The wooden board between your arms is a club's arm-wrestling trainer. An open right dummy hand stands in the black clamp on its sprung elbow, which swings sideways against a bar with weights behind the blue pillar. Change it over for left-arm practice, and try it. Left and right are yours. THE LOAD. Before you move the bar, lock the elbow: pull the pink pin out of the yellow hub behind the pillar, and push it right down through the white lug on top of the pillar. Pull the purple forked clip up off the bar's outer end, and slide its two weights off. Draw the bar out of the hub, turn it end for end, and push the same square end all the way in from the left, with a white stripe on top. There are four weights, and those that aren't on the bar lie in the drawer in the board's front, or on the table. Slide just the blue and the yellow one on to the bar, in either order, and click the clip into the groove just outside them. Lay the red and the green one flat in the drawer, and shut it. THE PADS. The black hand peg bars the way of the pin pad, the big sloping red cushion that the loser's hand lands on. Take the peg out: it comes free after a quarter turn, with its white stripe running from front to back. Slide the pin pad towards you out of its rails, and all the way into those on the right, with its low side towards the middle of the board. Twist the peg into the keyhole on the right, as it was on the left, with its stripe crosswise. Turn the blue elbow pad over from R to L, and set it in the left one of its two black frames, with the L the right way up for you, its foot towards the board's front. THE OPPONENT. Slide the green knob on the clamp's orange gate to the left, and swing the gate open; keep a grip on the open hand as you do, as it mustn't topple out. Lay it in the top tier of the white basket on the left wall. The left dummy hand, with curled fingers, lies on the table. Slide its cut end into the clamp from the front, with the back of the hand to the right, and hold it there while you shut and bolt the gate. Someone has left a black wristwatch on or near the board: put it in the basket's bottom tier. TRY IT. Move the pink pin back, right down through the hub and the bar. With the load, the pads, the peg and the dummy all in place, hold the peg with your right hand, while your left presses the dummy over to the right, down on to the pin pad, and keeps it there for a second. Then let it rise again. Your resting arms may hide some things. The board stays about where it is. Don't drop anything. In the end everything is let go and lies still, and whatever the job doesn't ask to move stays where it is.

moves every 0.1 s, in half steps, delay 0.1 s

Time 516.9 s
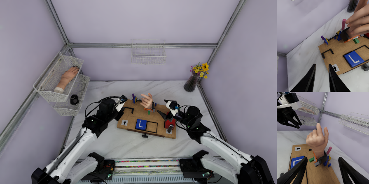C550 R539656356424511564560473575074 L476662357532558575578530445032

R519490485480532501500 L464450535484520503500
R519486492486526501500 L476460522491518502500
R523490497486528501492 L489466522490526498500
R523496494483532501492 L496470529488530494500
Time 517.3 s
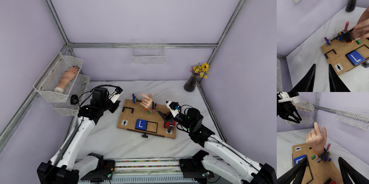C550 R541655353432517572569479570073 L471655364536562570575525438032

R521494485481532502500 L494460546490532490500
R528490480481538502500 L510466554493538488500
R537494483480544504500 L530476550493546485500
R532502489483538501500 L534486532496540488500
